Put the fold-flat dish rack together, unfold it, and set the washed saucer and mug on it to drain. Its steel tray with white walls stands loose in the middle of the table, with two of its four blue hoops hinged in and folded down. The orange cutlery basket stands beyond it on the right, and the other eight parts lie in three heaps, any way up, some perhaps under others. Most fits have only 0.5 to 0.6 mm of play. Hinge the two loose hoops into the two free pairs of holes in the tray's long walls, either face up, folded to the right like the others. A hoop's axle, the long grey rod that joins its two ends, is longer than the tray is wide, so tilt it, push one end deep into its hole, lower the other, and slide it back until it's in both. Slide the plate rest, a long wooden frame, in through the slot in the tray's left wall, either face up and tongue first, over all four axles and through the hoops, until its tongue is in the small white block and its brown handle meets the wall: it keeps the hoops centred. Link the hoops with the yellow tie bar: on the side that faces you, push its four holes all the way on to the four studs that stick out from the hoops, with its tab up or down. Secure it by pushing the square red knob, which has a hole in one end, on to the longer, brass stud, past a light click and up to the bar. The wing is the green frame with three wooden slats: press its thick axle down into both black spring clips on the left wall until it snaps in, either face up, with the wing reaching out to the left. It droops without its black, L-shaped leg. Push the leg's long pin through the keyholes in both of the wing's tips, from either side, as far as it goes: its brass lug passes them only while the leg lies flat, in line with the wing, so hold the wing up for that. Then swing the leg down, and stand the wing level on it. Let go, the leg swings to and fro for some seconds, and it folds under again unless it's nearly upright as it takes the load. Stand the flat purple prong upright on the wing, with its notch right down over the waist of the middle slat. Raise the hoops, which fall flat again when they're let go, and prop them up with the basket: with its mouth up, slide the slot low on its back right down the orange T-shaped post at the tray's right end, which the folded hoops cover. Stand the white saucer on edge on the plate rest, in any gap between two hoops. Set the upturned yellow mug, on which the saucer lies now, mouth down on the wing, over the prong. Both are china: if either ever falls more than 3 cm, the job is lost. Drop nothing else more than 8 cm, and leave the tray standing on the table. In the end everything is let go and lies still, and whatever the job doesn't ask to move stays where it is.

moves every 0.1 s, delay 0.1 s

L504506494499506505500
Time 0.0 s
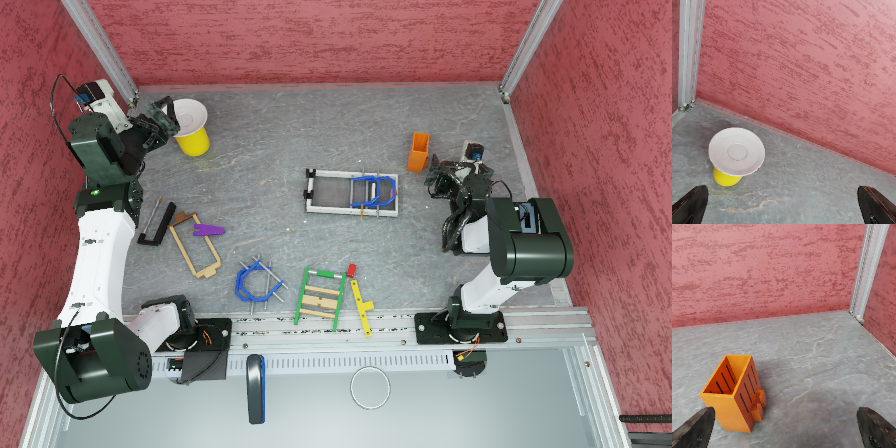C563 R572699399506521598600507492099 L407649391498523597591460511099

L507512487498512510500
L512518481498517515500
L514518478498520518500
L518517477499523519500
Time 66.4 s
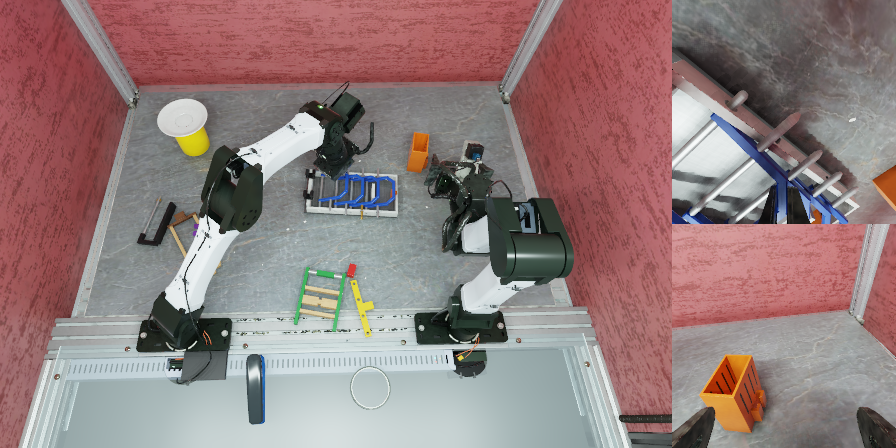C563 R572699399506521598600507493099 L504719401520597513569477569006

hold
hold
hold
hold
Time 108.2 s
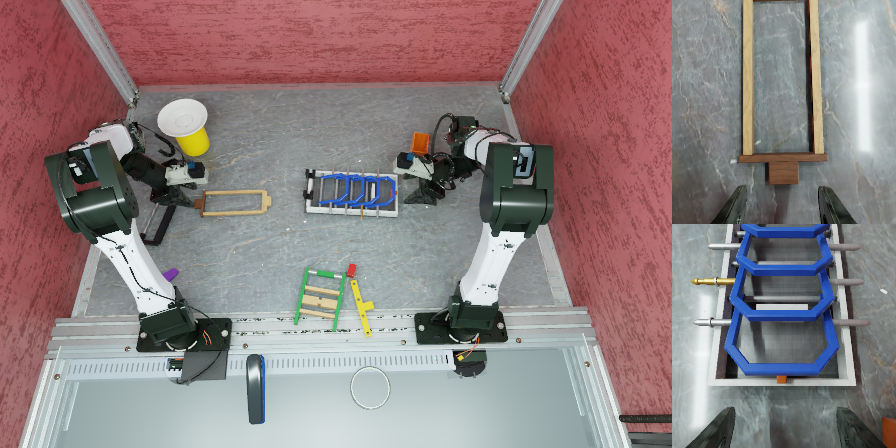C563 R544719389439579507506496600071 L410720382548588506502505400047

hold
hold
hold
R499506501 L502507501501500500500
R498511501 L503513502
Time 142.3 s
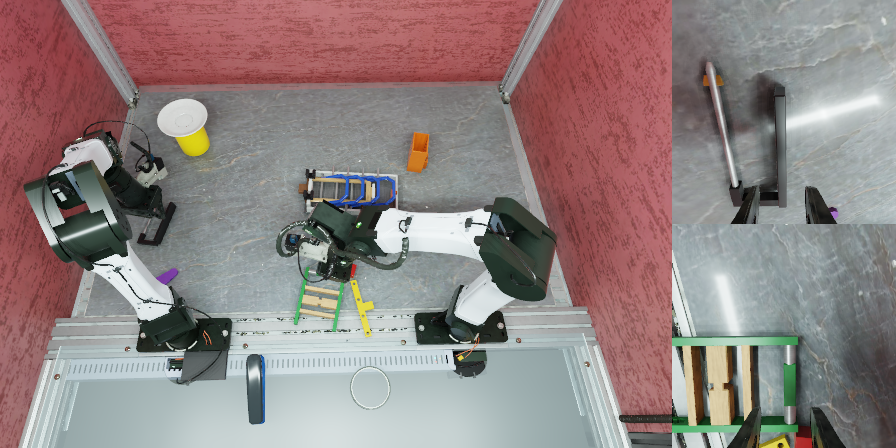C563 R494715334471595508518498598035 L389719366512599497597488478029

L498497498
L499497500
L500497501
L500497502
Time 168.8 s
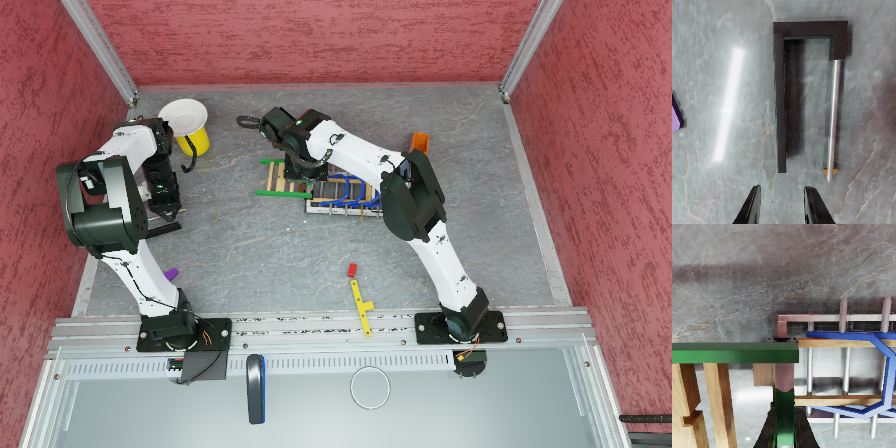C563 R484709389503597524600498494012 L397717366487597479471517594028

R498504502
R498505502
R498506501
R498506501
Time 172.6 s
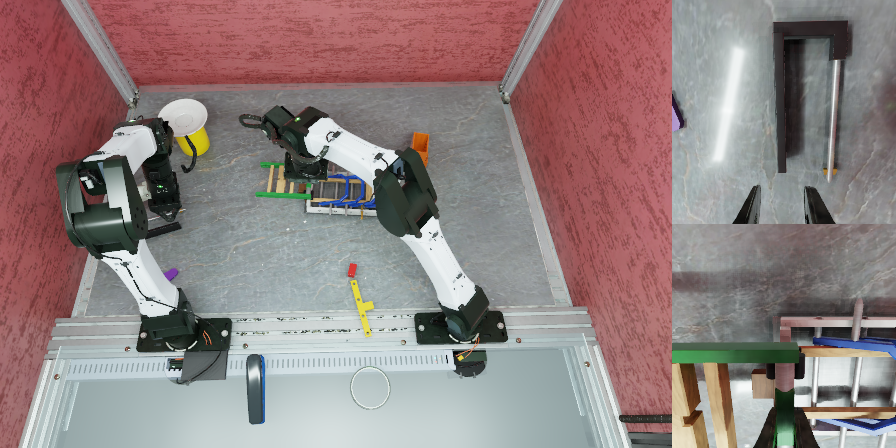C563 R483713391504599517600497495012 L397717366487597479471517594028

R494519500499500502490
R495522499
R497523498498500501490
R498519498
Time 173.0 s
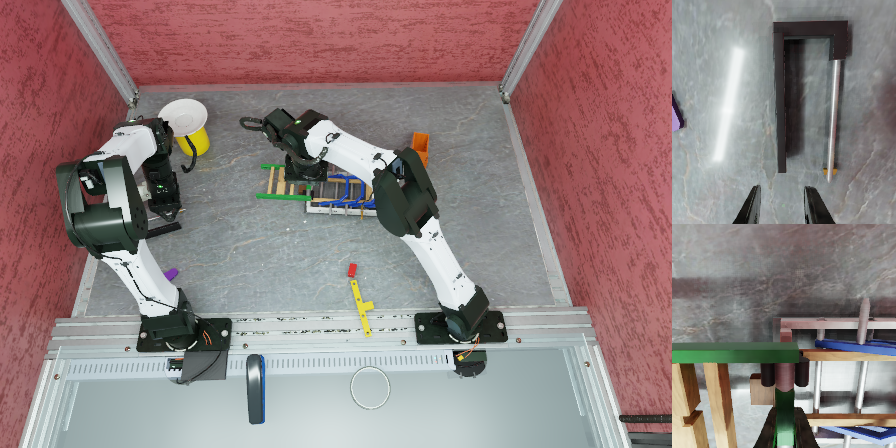C563 R483716391503599517600497495012 L397717366487597479471517594028

R498514498
R498514498
R498508498
R499501497497500500490
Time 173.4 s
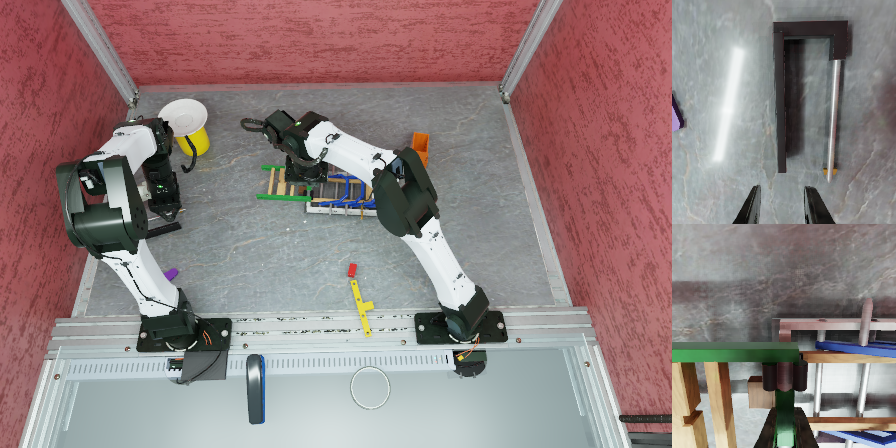C563 R483716391503599517600497495012 L397717366487597479471517594028

R499501497497500500490
R499501498
R498501498
R498501498
R498501498
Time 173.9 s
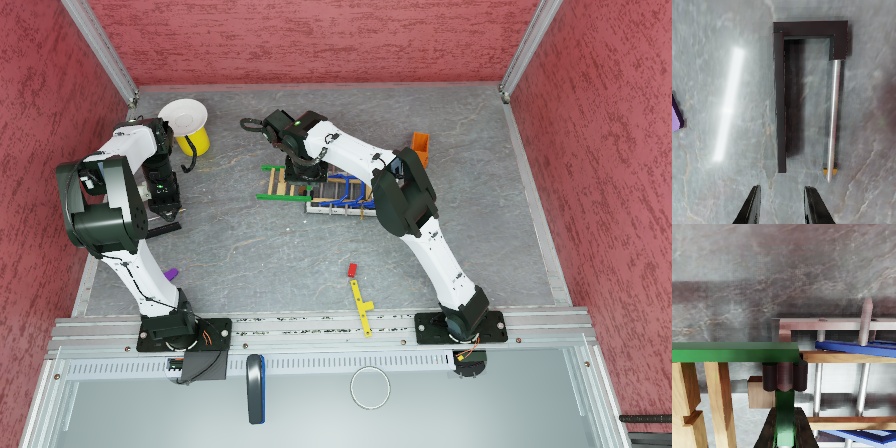C563 R483716391504599516600497495012 L397717366487597479471517594028

R498501499
R498501498
R498501498
R497501498
R498501498
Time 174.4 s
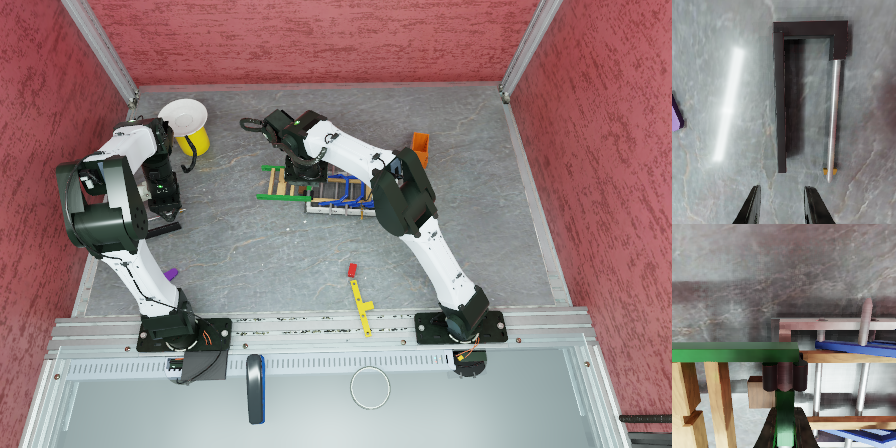C563 R483716391504599516600496495012 L397717366487597479471517594028

R498501499
R498501499
R498501499
R495500502501500505490 L499508499
R493499505502500508490 L499514499499499501500
R491499505503500510490 L498518499
R489498506503500511490 L497517501
R492499505503499510490 L498514502
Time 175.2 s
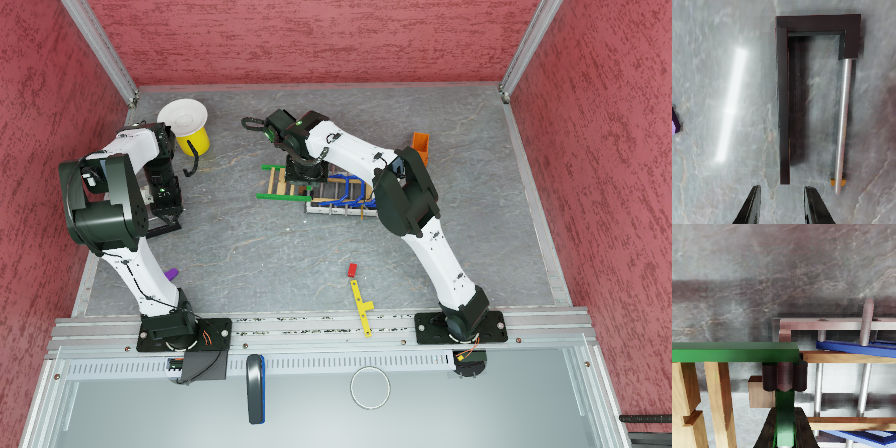C563 R483716391502599516600499495012 L398721365488596477471519594028

R494499503502499508490 L498511501
R496499502502499507490 L498510501
R497499501502499506490 L498510500
R499500500502500505490 L498510500500499502500
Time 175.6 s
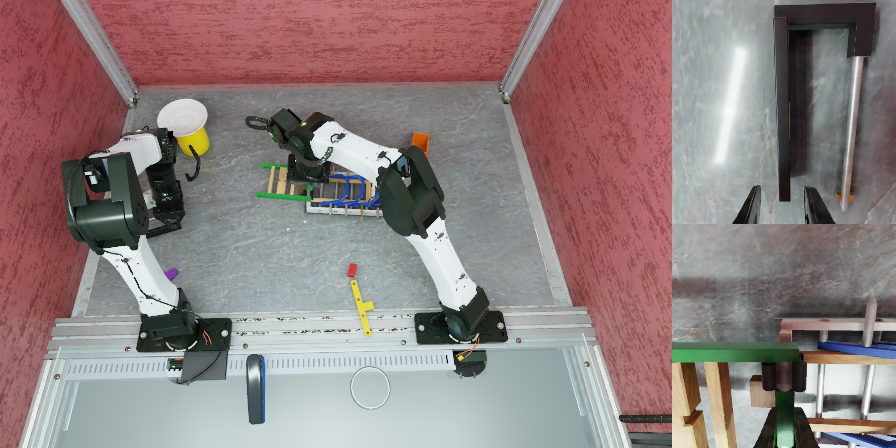C563 R483716391497599516600504494012 L398724364488597477471519594028

R500500499501500504490 L498509500
R500500499501500503490 L498506500
L498503501
L498501501
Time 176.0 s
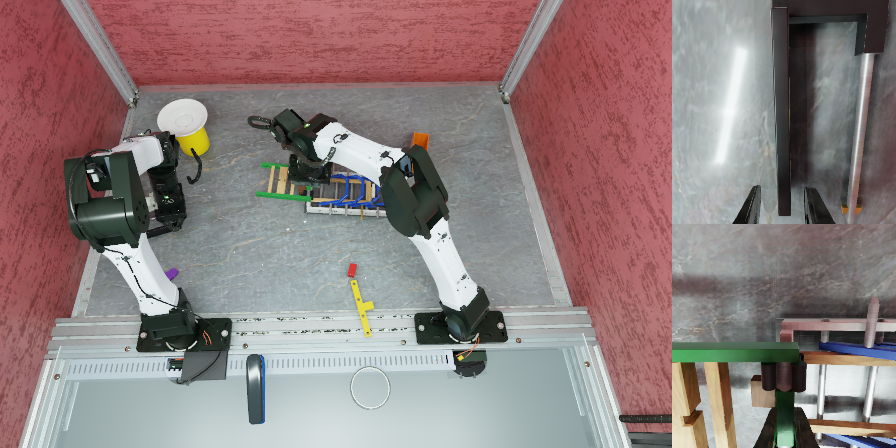C563 R483716391495598517600506494012 L398726364488596476471519594028

L498501501
L498501500
L498501500
L498501500
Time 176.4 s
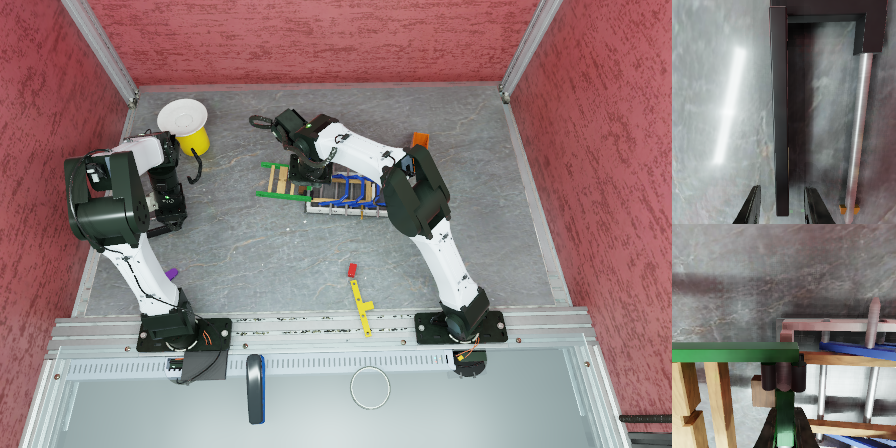C563 R483716391493598517600508494012 L398727364487596477470519594028

hold
hold
hold
hold
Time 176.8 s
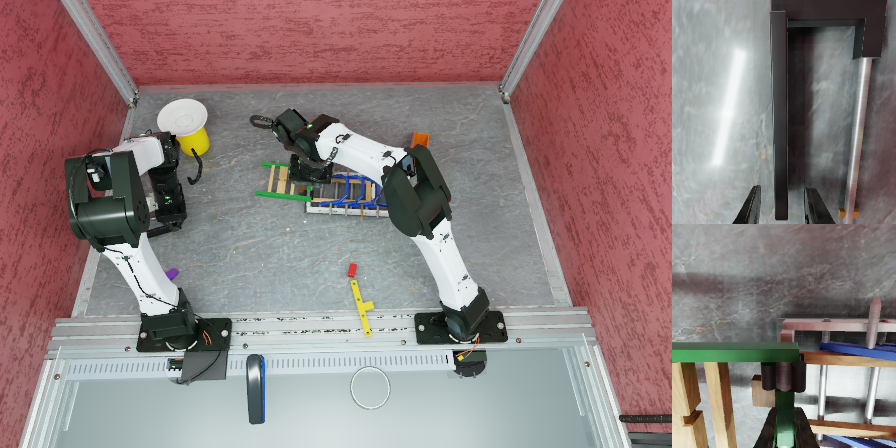C563 R483717391493598517599509494012 L397727364486596477470518593028

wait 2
L501501500
L501503501501500499500
L501505500
L501506499
L501504499
L501502500
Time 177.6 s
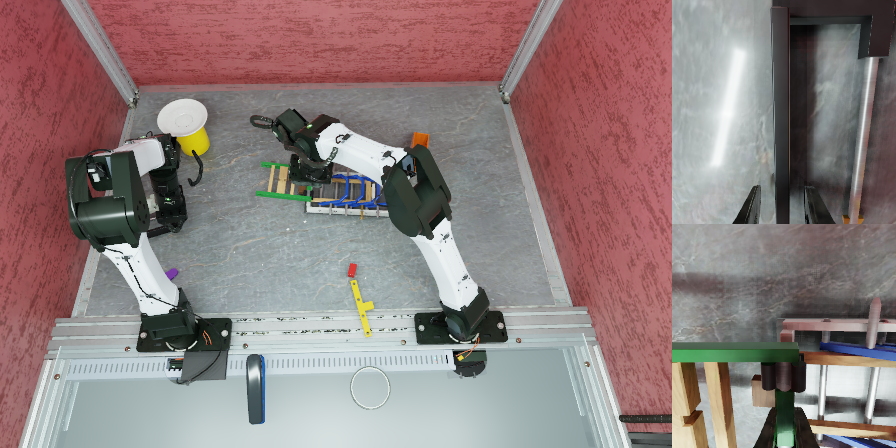C563 R483717391493598517599509494012 L397728364486596477470518594028

L501501501500500499471
L501500501500500499471
L501500501500500499489
L501500501500500499493
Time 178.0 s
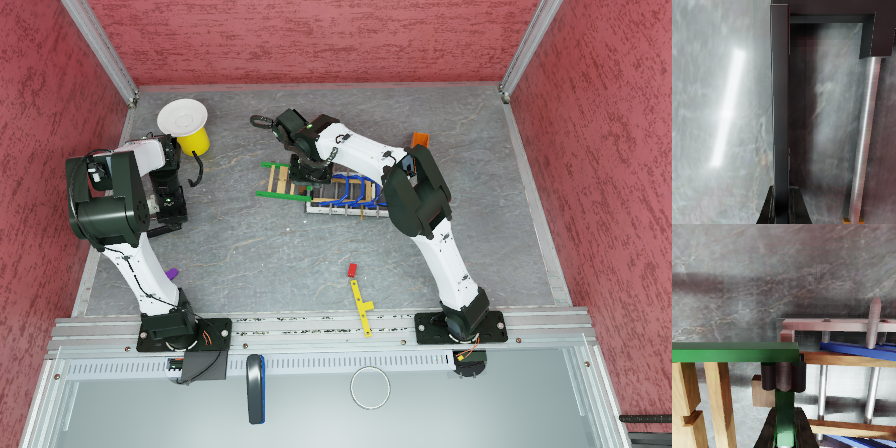C563 R483717391493598517599509494012 L397728364486596477470518594007

L501500501500500499493
L501500501500500499493
L502491496498500498493
L502481491496500498493
L501468496498500499493
L499458502501500500493
L498463503
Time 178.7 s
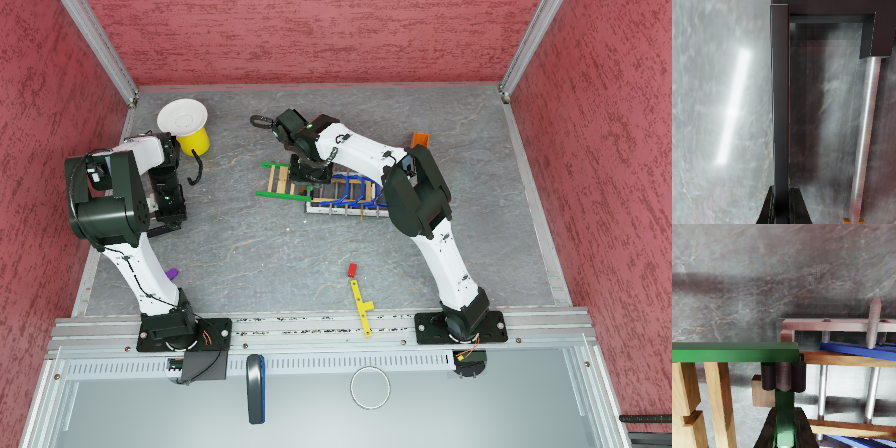C563 R483717391493598517599509494012 L398725363487596474470521593008

L499472500
L500483495
L500488495
L500489498
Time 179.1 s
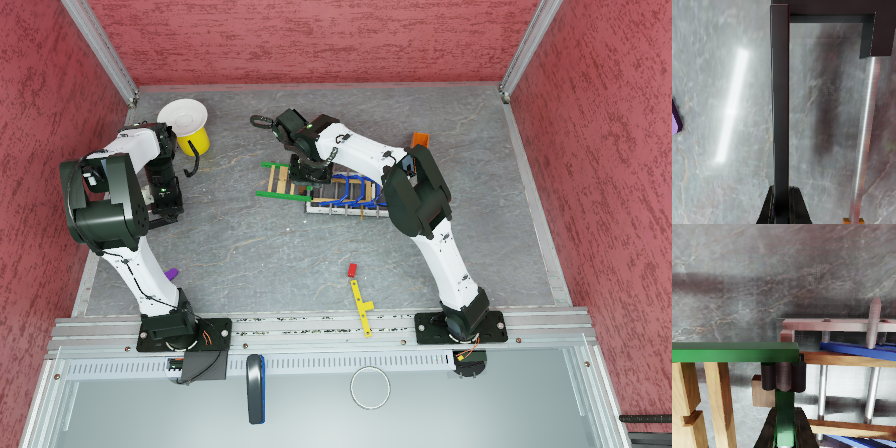C563 R483717391493598517599509494012 L398720364487596476470520593008

L499489499
L499490500
L499492501
L499495501
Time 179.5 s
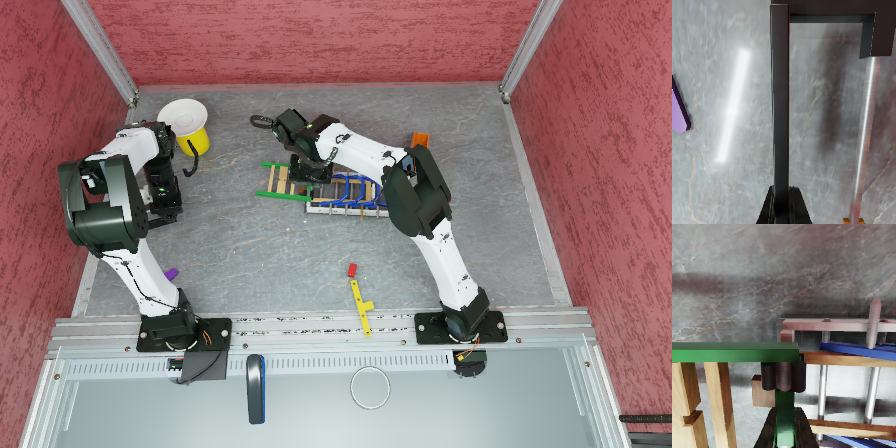C563 R483717391493598517599509494012 L398718364487596476470519593008

hold
hold
hold
L513495501501507499493
L527489501501513498493
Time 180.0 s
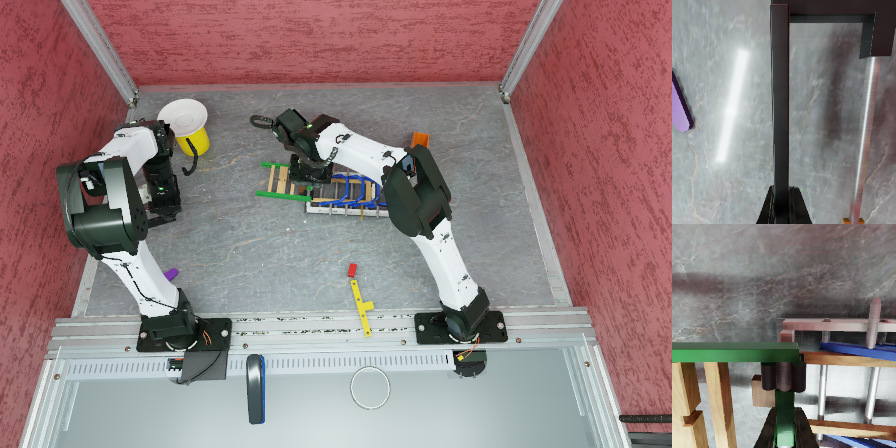C563 R483717391493598517599509494012 L398717364487596476470519594008

L528487500501514497493
L535485500501518496493
L536485501501519496493
L538485504501522496493
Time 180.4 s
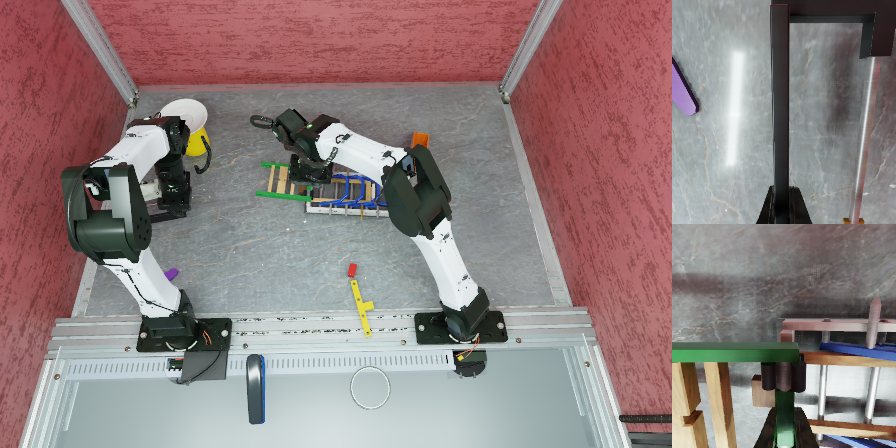C563 R483717391493598517599509494012 L406713365486597481485517597008

L539485507501524496493
L536487509501524496493
L533489510501524497493
L531491511501524497493
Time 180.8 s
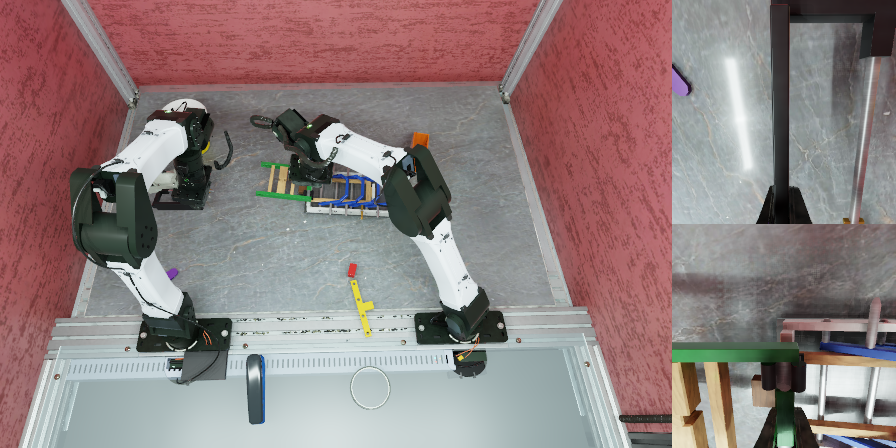C563 R483717391493598517599509494012 L419707369485598487513515598008

L530492512501525497493
L529495514500525498493
L528497516500525498493
L527501518499526499493
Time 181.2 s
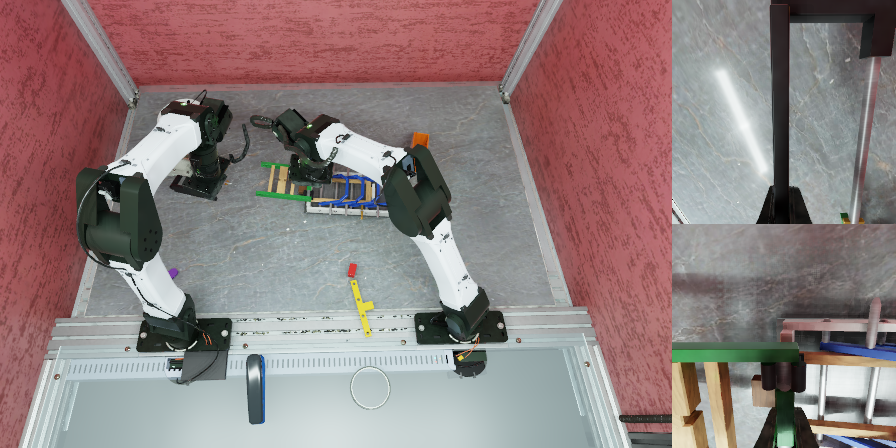C563 R483717391493598517599509494012 L428702373485599495537510592008

L525504519499526499493
L524506521499526500493
L523506523499526500493
L522507526500527500493
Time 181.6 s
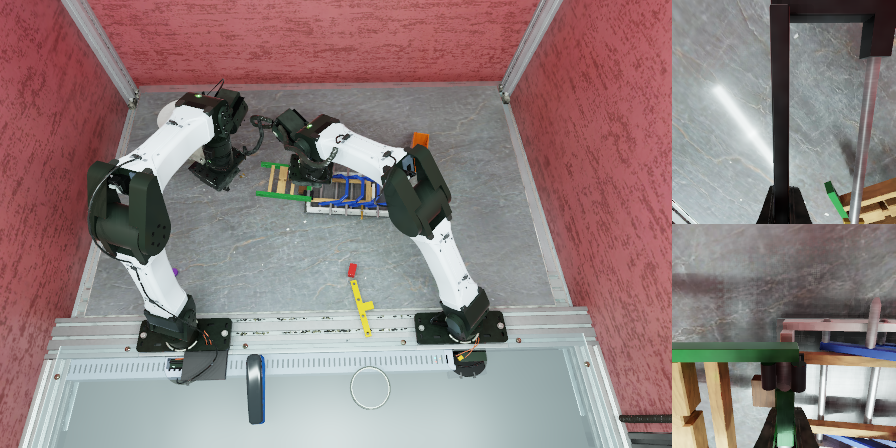C563 R483717391493598517599509494012 L434701380485599500559509580008

L521508527500527500493
L519509528501528500493
L520510531502528500493
L518512534503528500493
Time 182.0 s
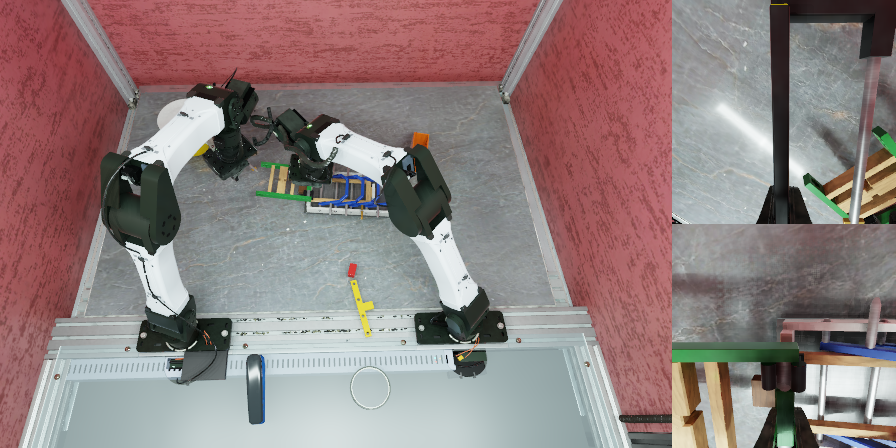C563 R483717391493598517599509494012 L439701387486599504577509563008

L517513538504527500493
L516514540504527500493
L516514541504528500493
L514515543504528501493
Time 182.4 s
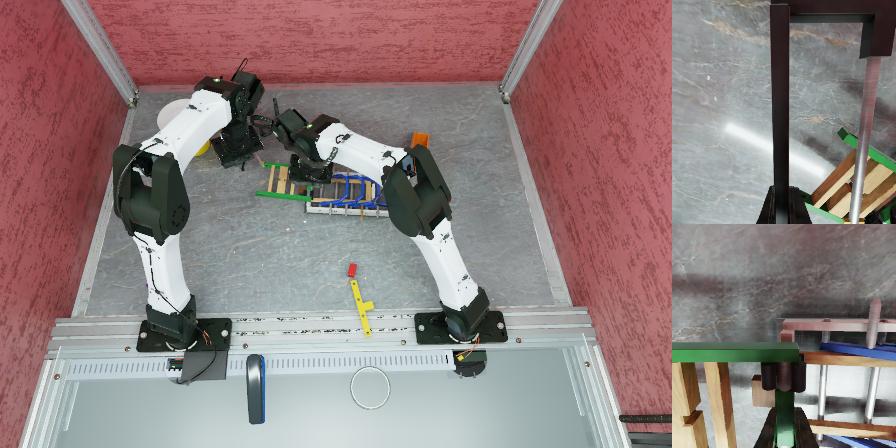C563 R483717391493598517599509494012 L442702396487599509591509541008

L513517544505528501493
L510519547505528501493
L506521548505527501493
L503518539505520500493
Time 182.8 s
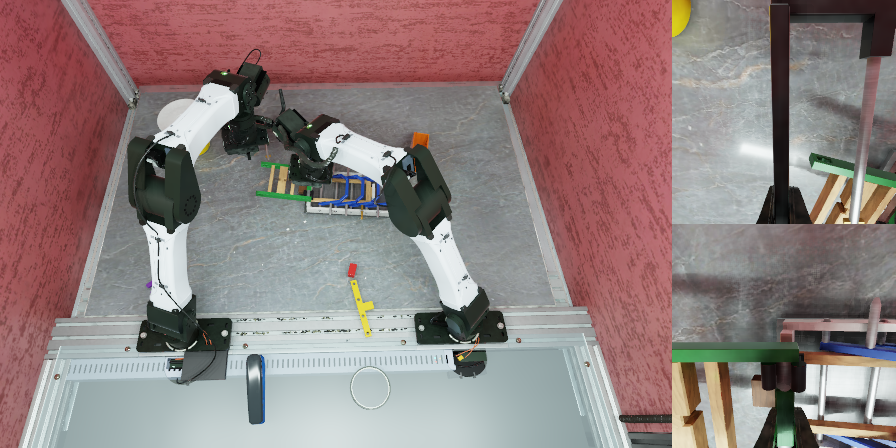C563 R483717391493598517599509494012 L444705407488598514598510516008

L501518535504517500493
L502518532504516499493
L503518534505515499493
L502520531504513499493
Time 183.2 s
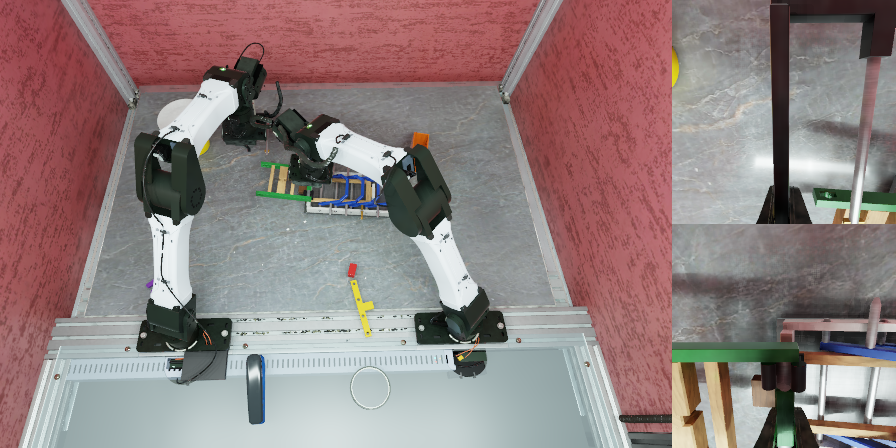C563 R483717391493598517599509494012 L443707413489598517599511502008

L503517526504510499493
L504516519504506498493
L504516513504504498493
L504517509503503498493
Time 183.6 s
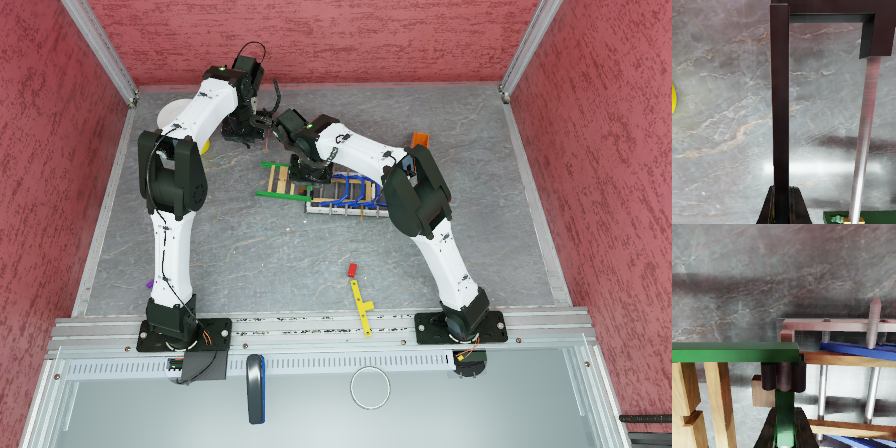C563 R483717391493598517599509494012 L442709417490598519599511493008

L502518505503502498493
L502515505504501498493
L502511506505501497493
L503502510506501497493
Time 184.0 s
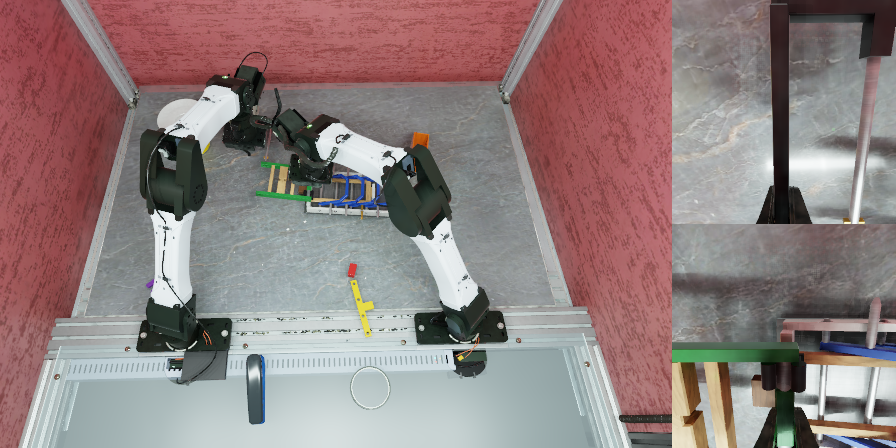C563 R483717391493598517599509494012 L441716414489598515599512491008

L504495513508501496493
L505492514508500496493
L504493513507500497493
L504494512507500497493
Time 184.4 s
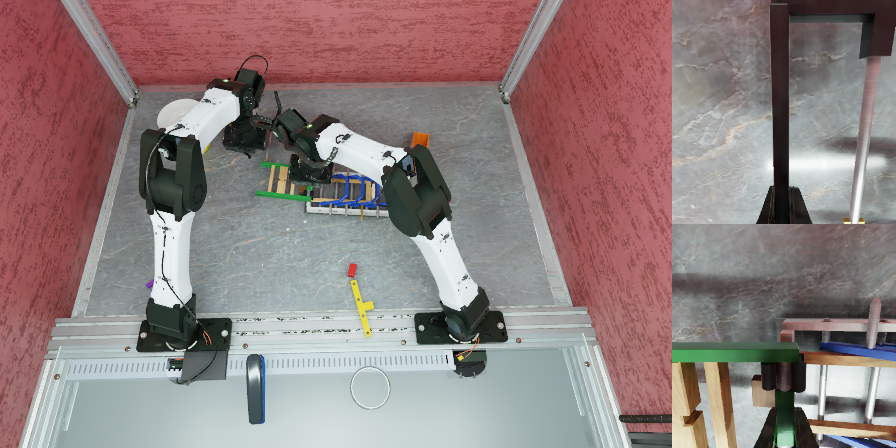C563 R483717391493598517599509494012 L441717415490598516599512490008

L504494512506500497493
L503495510506500497493
L502496507504500498493
L502498504
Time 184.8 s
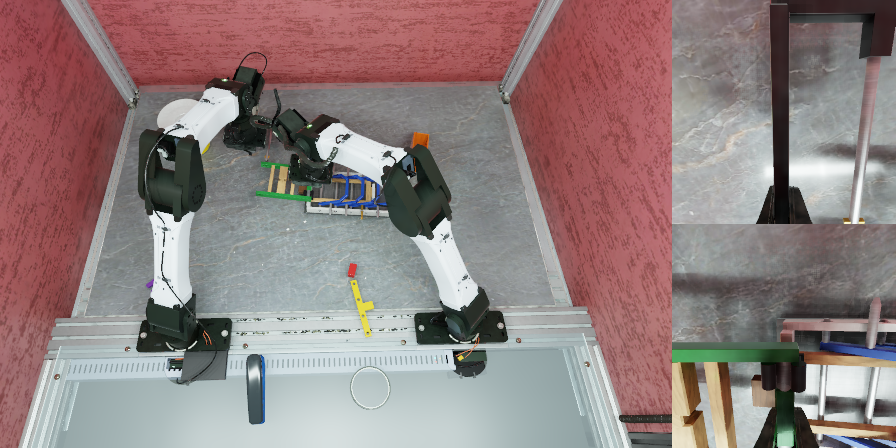C563 R483717391493598517599509494012 L442715417492598520599510491008

L501500502
hold
hold
hold
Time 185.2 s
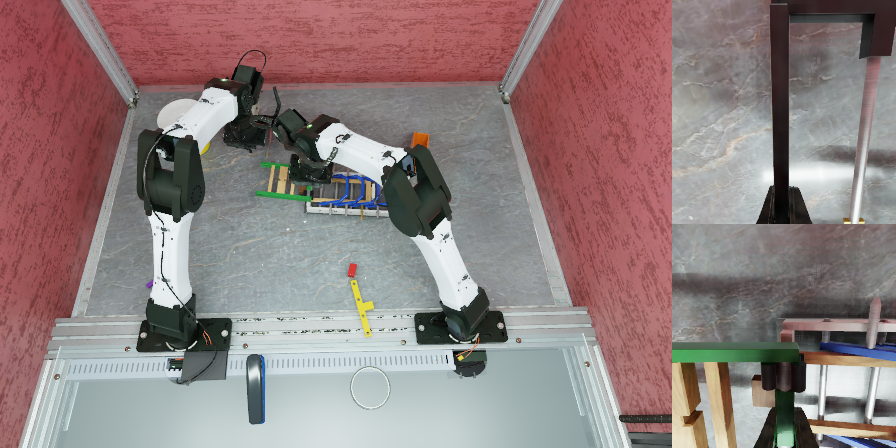C563 R483717391493598517599509494012 L442715418492597522599510491008

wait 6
L501501498
L503501498
L503501497
L503501497
L502501496
L502501496
L502500496
L502499497
L502498497
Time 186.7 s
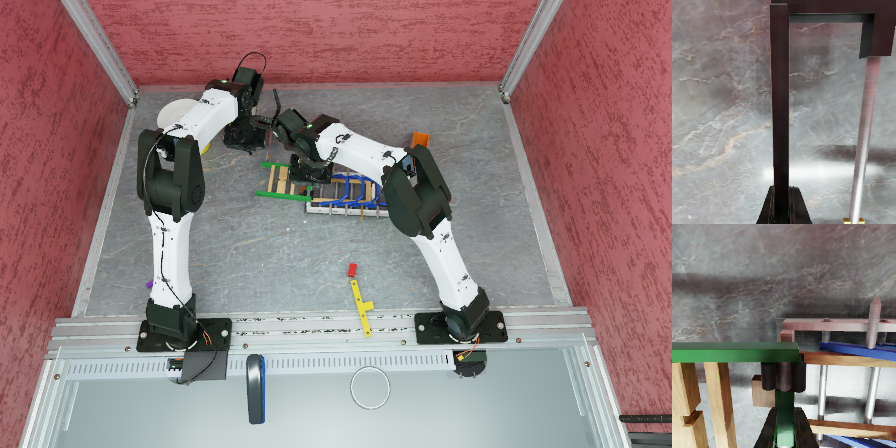C563 R483717391493598517599509494012 L442716417492598521599510491008

L502496498
L503495499
L503494500
L503494499
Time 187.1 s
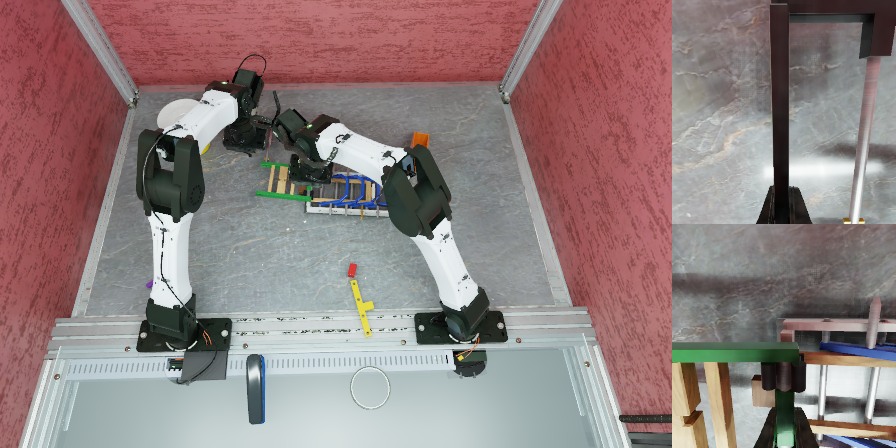C563 R483717391493598517599509494012 L442717416492598520599510491008

L503495499
L503495499
L503495500
L503495499
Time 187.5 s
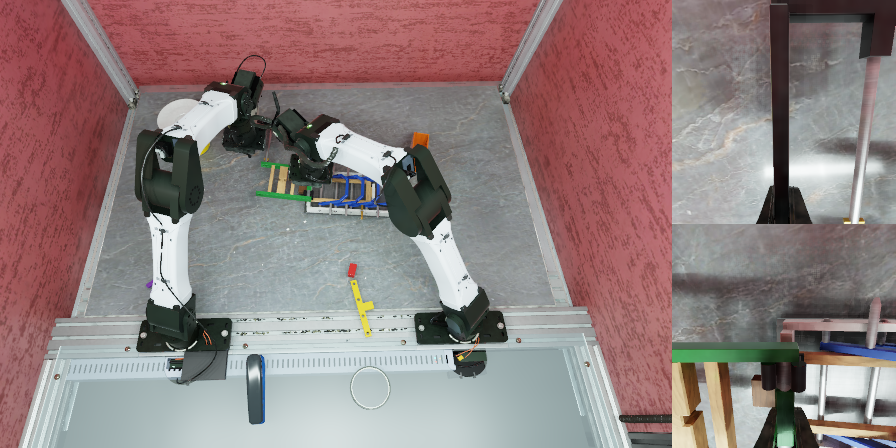C563 R483717391493598517599509494012 L442716415492598520599510491008

L503495499
L503495500
L503495501
L503495502
